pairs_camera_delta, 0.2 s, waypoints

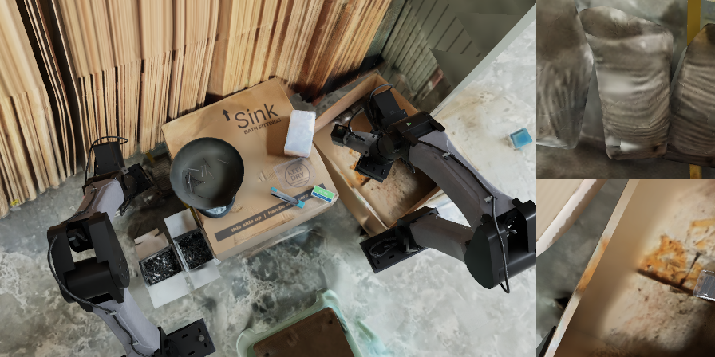R 235 -41 1003, -10 17 98, 43 -88 20, 60. L -357 18 1133, -10 0 100, 82 -57 8, 59. Camera 1243, 0 -25 -97

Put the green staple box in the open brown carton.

R: position x=-23 y=+22 z=-13 rotation rx=-0.5 ry=-2.3 rz=+2.5 grip=-1 | L: grip=-1
